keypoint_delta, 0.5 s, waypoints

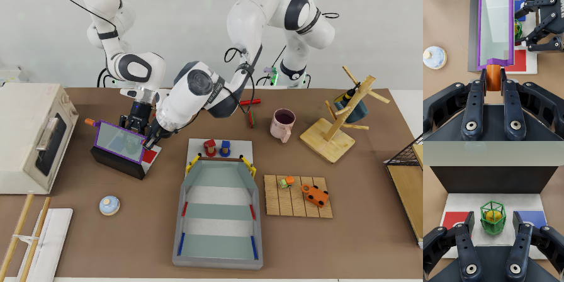R -295 845 579, -30 62 -73, -92 1 39, 61. L -199 736 504, -52 85 5, 38 17 91, 20. Camera 886, 1 82 58, 100 -1 0

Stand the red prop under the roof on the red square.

R542458559495501502504501498 L500500500492496481508504519
